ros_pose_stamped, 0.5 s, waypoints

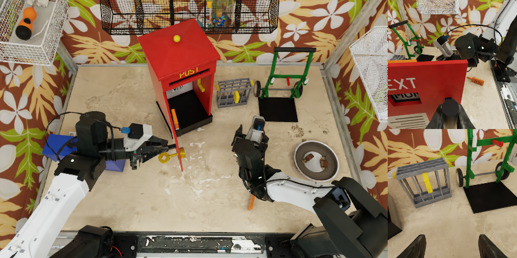R 366 -169 114, 93 -17 -32, -20 -98 -7, 60. L 246 102 256, 17 -96 -21, -99 -17 0, 17. Camera -5 10 855, 45 2 -89, 1 -100 -2
right_pose: {position: {x: 0.3658, y: -0.1685, z: 0.1138}, orientation: {x: 0.806, y: -0.103, z: 0.582, w: 0.031}}
right_gripper: {position: 0.0603}
left_pose: {position: {x: 0.2463, y: 0.1024, z: 0.2562}, orientation: {x: 0.594, y: -0.502, z: 0.481, w: 0.405}}
left_gripper: {position: 0.0166}

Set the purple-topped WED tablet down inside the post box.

right_pose: {position: {x: 0.4138, y: 0.0181, z: 0.1706}, orientation: {x: 0.691, y: 0.153, z: 0.690, w: -0.151}}
right_gripper: {position: 0.0600}
left_pose: {position: {x: 0.2463, y: 0.1022, z: 0.2562}, orientation: {x: 0.594, y: -0.502, z: 0.481, w: 0.405}}
left_gripper: {position: 0.0105}
